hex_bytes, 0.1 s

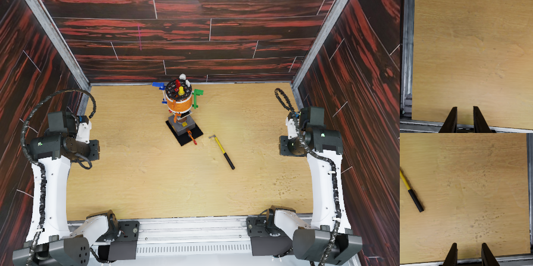R 319 709 351, 1 93 37, 100 0 -4, 26. L -362 706 327, -4 93 37, 99 0 11, 21. Camera 936, 1 86 50, 100 -1 0

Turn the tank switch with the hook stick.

800800800800800800B7A800800800800800800C74
